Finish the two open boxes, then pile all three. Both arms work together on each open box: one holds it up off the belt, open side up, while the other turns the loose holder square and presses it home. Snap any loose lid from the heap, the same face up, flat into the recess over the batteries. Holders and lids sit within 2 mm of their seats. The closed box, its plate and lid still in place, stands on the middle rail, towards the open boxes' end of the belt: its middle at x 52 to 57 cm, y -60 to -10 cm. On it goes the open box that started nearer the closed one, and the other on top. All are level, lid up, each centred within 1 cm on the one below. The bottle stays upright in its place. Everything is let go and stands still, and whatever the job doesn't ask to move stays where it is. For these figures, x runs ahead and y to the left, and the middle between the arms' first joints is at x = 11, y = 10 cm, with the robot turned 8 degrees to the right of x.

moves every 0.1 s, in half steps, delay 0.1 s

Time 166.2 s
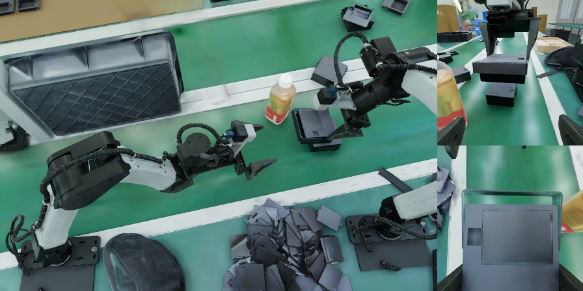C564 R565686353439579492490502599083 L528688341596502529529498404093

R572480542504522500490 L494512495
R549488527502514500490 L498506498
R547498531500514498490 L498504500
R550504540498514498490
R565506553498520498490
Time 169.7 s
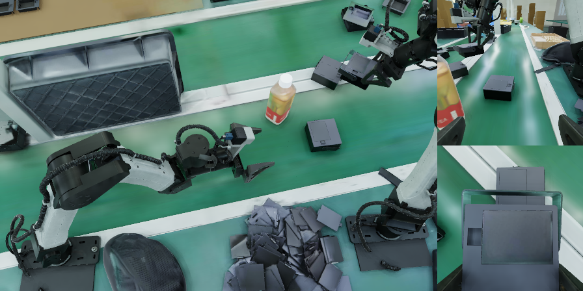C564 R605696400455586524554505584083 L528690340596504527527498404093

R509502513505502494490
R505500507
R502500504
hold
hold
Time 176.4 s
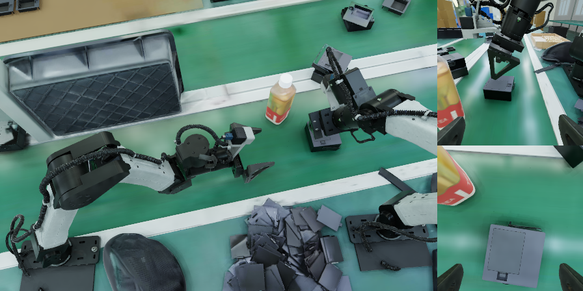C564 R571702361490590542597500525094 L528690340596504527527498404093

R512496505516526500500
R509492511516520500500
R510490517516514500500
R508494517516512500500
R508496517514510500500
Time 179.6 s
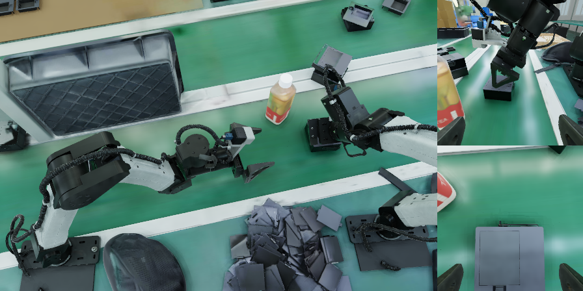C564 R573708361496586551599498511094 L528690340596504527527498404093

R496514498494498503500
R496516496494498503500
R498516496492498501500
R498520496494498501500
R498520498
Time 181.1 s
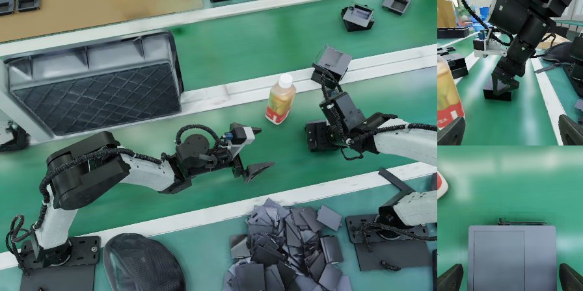C564 R572714360494587548599500511094 L528690340596504527527498404093

R500500500498500500474
R500500500498500500474
R500500500498500500486
R500500500500500498489
R500500500500500498489
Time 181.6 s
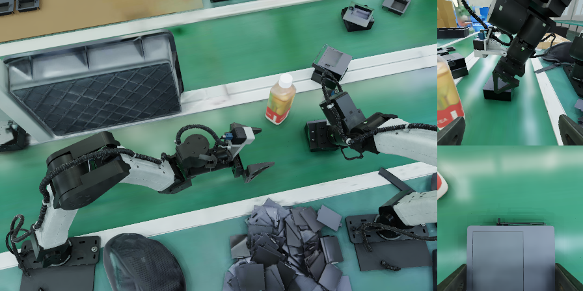C564 R572714360494587548599500511081 L528690340596504527527498404093

R500500500500500498489
R500494500
R500490500
R502472504
R503454508500504500490
R505426525502510500490
R507400543506518501490
R511384568508528503490
R520384579508536501490
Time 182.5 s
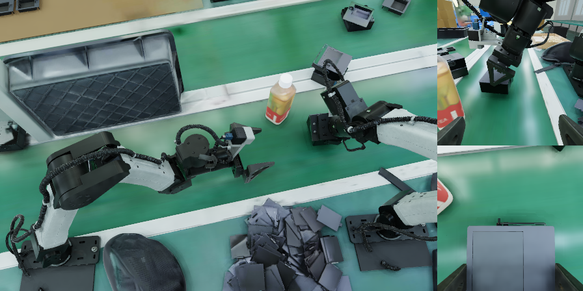C564 R572703365496588548600501506081 L528690340596504527527498404093

R529402584504544496490
R535418582501548494490
R535434582499548494490
R533444582501548494490
R530458560501540494490
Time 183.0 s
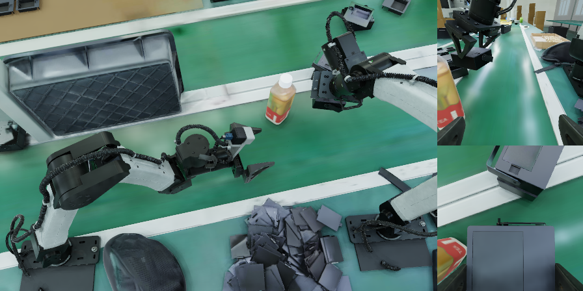C564 R574690385507588547598502481081 L528690340596504527527498404093

R526468557501540494490
R526472557501538494490
R523474563503538494490
R524476541503528494490
R523476531503526494490
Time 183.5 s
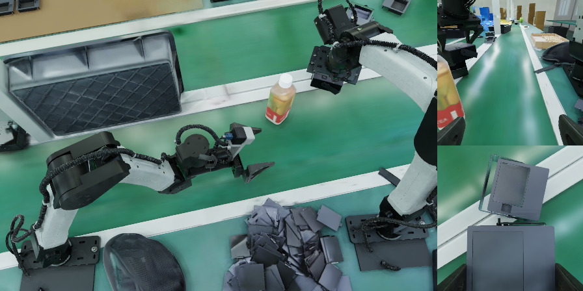C564 R575689396515589543593501464081 L528690340596504527527498404093

R522476524503522494490
R519476532503522494490
R519480528503520492490
R518482522503518492490
R519482514503516492490
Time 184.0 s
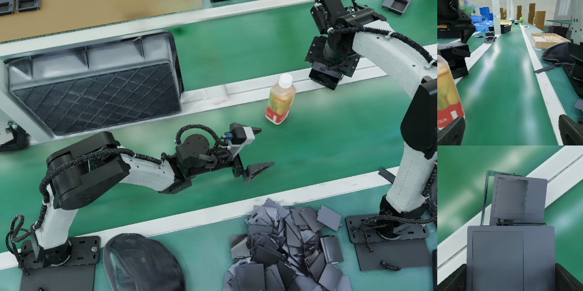C564 R575689402519590539589501454081 L528690340596504527527498404093

R519480514505516492490
R518480518505516492490
R520480520505516492490
R518480518505514492490
R519480510503510490490
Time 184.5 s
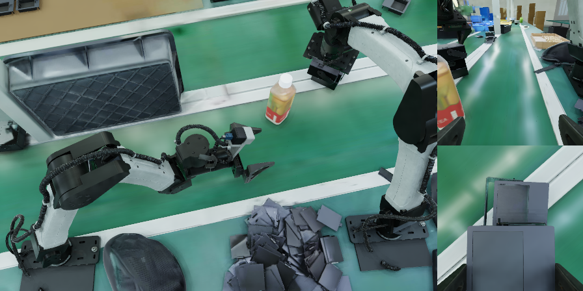C564 R575689405520590538587501450081 L528690340596504527527498404093

R520478504503508490490
R520478502505508490490
R518478502505506492490
R518478504505506492490
R516478504505506492490
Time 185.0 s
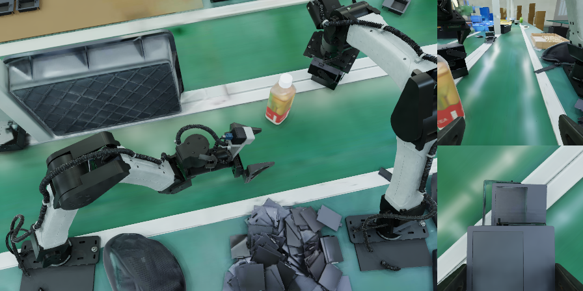C564 R576689405522590537586500449081 L528690340596504527527498404093

R512482503505504494490
R506492501
R504498498
hold
hold
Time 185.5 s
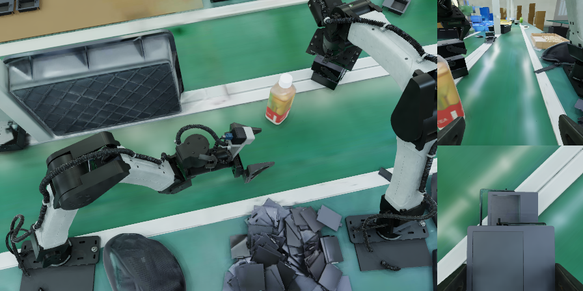C564 R577687406526589538585498447081 L528690340596504527527498404093

hold
R505500509
R510500515
R523502533
R529506547500500500490
R531512552
R525518547494494497490
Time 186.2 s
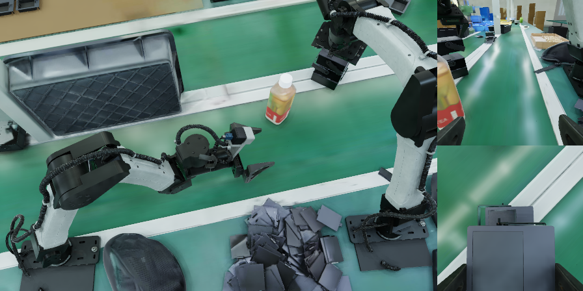C564 R582685411527588540582500443081 L528690340596504527527498404093

R513516532494492497490
R504516521494490499490
R499518512494490499490
R495522508496492502490
R493526505496492502490
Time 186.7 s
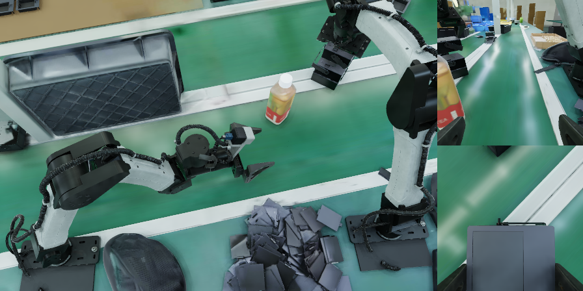C564 R587687417529588539582498443081 L528690340596504527527498404093

R489530505496494502490
R489536505498494502490
R489540505498494502490
R489542505498494502490
R489534507500494504490
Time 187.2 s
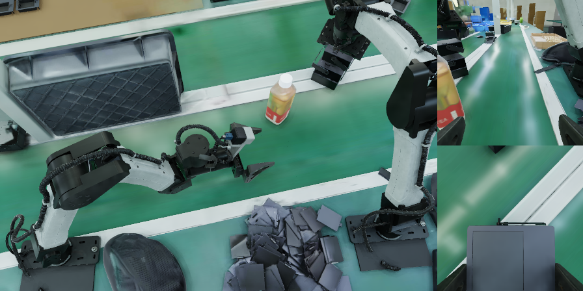C564 R587689416529588537582497443081 L528690340596504527527498404093

R487528509500494504490
R489524509500494504490
R489522509500494504490
R489520507500494504490
R489522507500494504490
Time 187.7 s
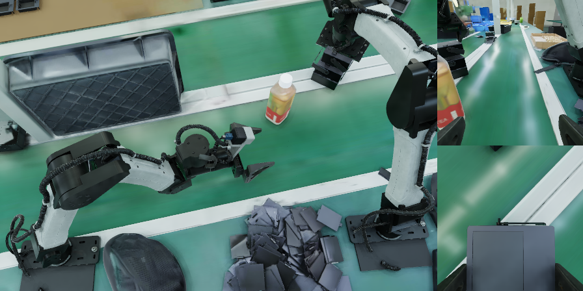C564 R587691416529588538582497443081 L528690340596504527527498404093

R489522507498494504490
R489522505498494504490
R489520505498494504490
R492516503498494502490
R494510501
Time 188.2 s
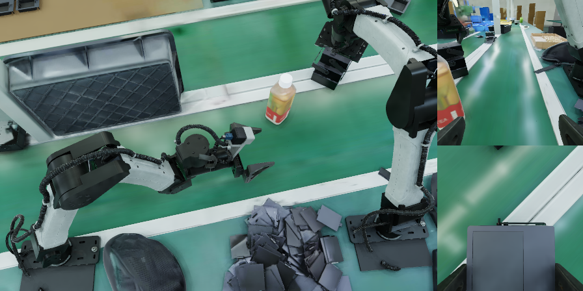C564 R586693417528588538583497445081 L528690340596504527527498404093

R496504502
hold
hold
R498500498500500500515
R500500498500500500515
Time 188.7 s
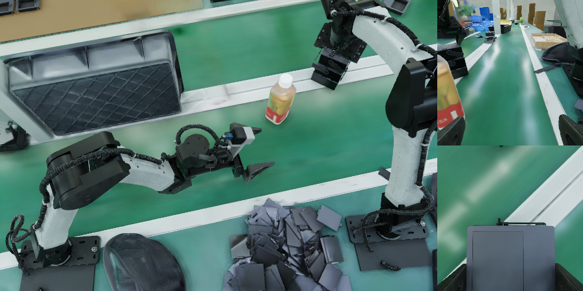C564 R586693417527588538584498446083 L528690340596504527527498404093

R500500498500500500511
R500502496
R501502494
R501502494
R501494494
R501486494
R501466492
R499448492
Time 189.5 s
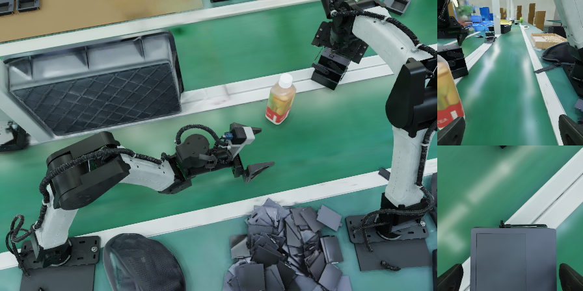C564 R586693417527588538584498446094 L528690340596504527527498404093

R490430479504500496500
R482428464509500495500
R478442447509502491500
R476436443515502492500
R485436452517506492500
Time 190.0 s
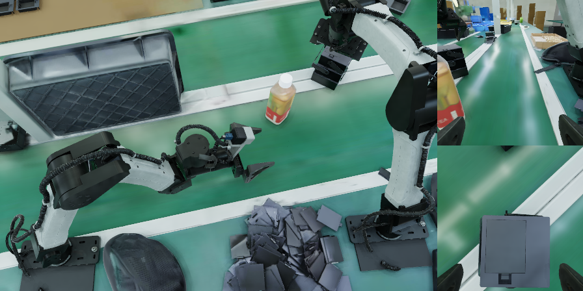C564 R582687414527587540585497448094 L528690340596504527527498404093

R494442465519508494500
R498450478519508494500
R500458482517508496500
R500456486516508498500
R497454488518508498500
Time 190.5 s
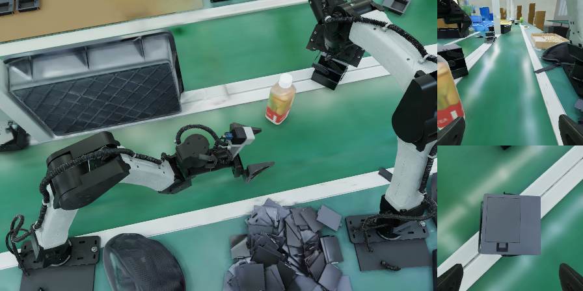C564 R579683408531585543585495448094 L528690340596504527527498404093

R498452486518506498500
R496454485518506498500
R497454490518506500500
R501458494516506500500
R504462496514506501500
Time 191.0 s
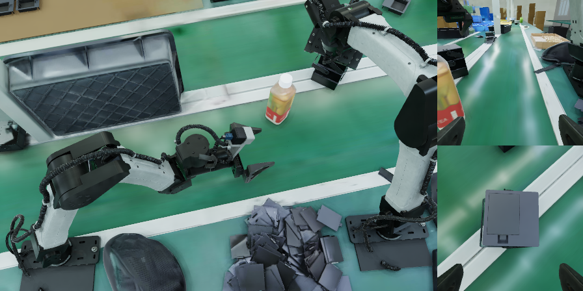C564 R578682405533583546585496448094 L528690340596504527527498404093

R504464498514506501500
R504464498512506501500
R504462498512506501500
R502464498512504501500
R500474498508502501500
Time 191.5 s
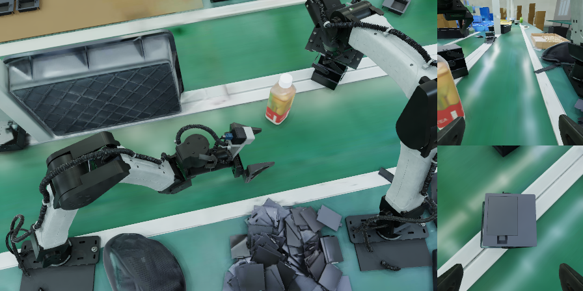C564 R578679405533581549584498446094 L528690340596504527527498404093

R500488500
hold
R500506502
R500506502
R500506502
R500506502
R500504502
R500504502
R500504502
R500504502
R500504502
R498504502
R498504502
R500504502
R500504502
R498504502
R498504502
R498504502
hold
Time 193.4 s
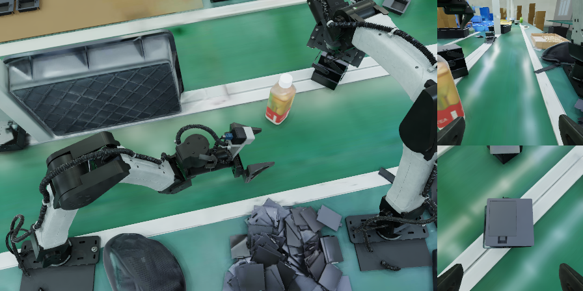C564 R578677405533580550584499446094 L528690340596504527527498404093

hold
hold
hold
hold
hold
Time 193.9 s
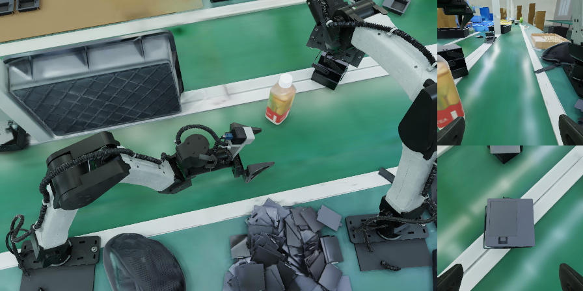C564 R578677405533580550584499446094 L528690340596504527527498404093

hold
hold
hold
hold
hold
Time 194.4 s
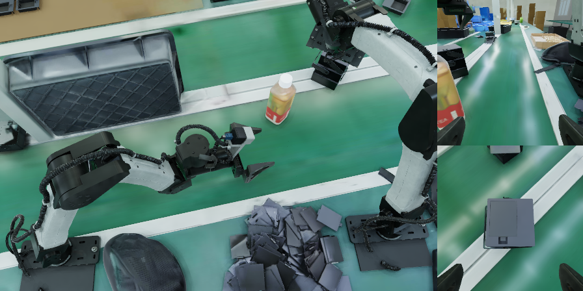C564 R578677405533580550584499446094 L528690340596504527527498404093

hold
hold
hold
hold
hold
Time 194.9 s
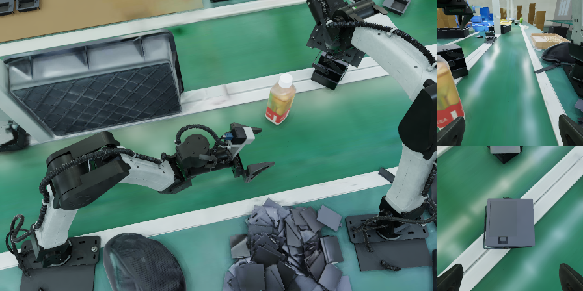C564 R578677405533580550584499446094 L528690340596504527527498404093

done
